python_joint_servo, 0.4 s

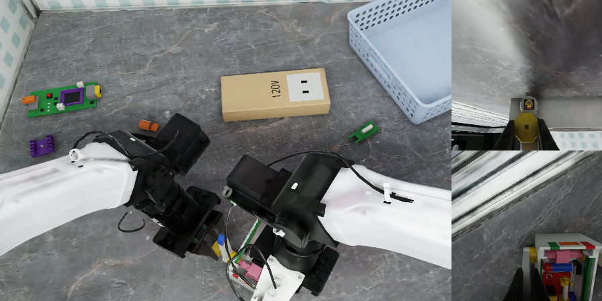R joints 59 102 69 -58 -15 -93, 126 -17 68, -22 12 -97, 48 88 0, 8. L joints -34 93 50 -44 29 -94, 178 91 52, -23 -44 -87, 88 -47 1, 23. Camera -1 5 713, 47 11 -88, 6 -99 -9
right.servo_j([1.031, 1.782, 1.205, -1.004, -0.258, -1.625])
right.gripper.move(0.008)
left.servo_j([-0.585, 1.624, 0.872, -0.769, 0.508, -1.642])
left.gripper.move(0.023)

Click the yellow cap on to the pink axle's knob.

right.servo_j([1.031, 1.781, 1.204, -1.004, -0.258, -1.624])
right.gripper.move(0.000)
left.servo_j([-0.591, 1.634, 0.860, -0.732, 0.526, -1.673])
left.gripper.move(0.013)
